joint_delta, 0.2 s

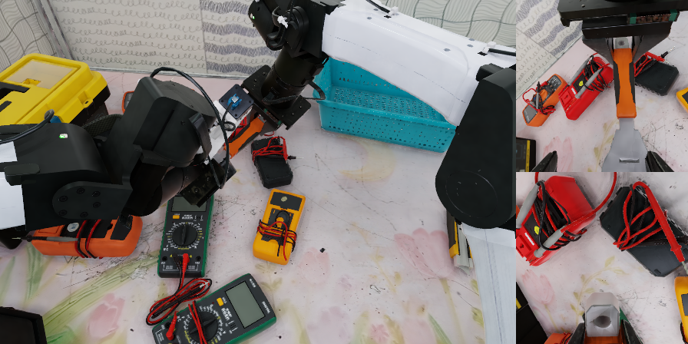R joints 38 126 121 -63 -7 70, 400 29 148, 21 34 -92, -48 -78 -40, 26. L joints -54 68 47 -18 -37 11, 284 100 199, 84 -14 -52, -44 -74 -50, 66. Camera -71 -1 560, 66 4 -75, 8 -100 1

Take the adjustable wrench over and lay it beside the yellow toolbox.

R505496515522475499474 L498503507498495496499
